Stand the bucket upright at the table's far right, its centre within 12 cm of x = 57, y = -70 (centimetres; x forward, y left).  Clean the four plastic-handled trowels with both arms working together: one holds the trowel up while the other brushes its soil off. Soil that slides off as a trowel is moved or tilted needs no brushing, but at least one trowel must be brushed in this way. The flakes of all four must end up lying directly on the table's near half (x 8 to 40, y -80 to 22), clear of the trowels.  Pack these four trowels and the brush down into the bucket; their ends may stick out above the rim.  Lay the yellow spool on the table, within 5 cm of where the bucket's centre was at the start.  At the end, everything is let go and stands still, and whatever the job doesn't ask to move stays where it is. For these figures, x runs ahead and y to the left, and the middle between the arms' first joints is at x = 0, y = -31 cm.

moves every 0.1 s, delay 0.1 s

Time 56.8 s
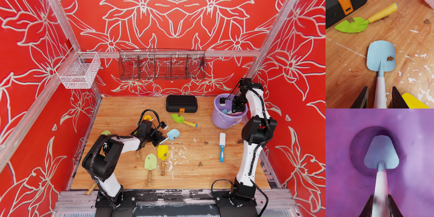C550 R621690402501598517528483594022 L505710367564564542556499417035

R497514505499499500520
R497514504498499500518
R497514504
R497514503
R498509502
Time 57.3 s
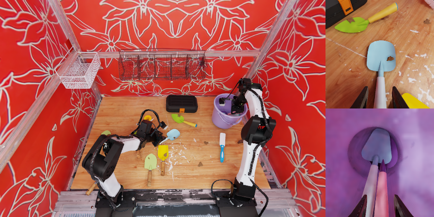C550 R620692403501599517527483595041 L505710367564564542556499417035

R500502501500501500500
R500497499
R498487497503506501500
R495477494505510502500
R492462491509515503500
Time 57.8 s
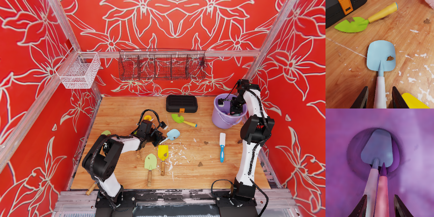C550 R620695403501599515528485595041 L505710367564565542556499417035

R490443491514519504500
R491441494515518503500
R490441491516520504500
R488449486515522505500
R490462486511518505500
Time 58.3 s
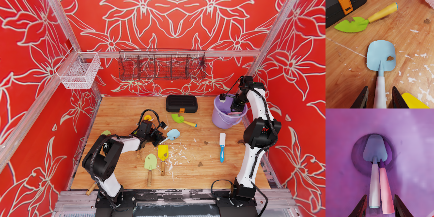C550 R616682399502597525546477586041 L505710367564565542556499417035

R490461483513520505500
R490460480515523505500
R487467469516526506500
R486468466518528506500
R487479467519528505500
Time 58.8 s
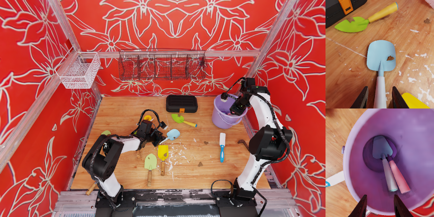C550 R611674388504595532566473571041 L505710367564565542556499417035

R489488471519529505500
R494493482516523504500
R495498485516523504500
R496501485517523504500
R494503482516521504500
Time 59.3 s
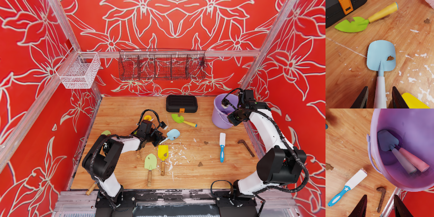C550 R605677374510591541582470548041 L505710367564565542556499417035

R494503482517521504500
R495504484519522505500
R495507484518522505500
R495509483518522505500
R496509485519522505500
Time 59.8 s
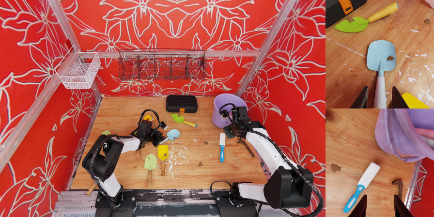C550 R601687361515587546591469527041 L505710367564565542556499417035

R496511485519522505500
R497512484519523505500
R497511486519523506500
R499509488518522506500
R501502494517519505500
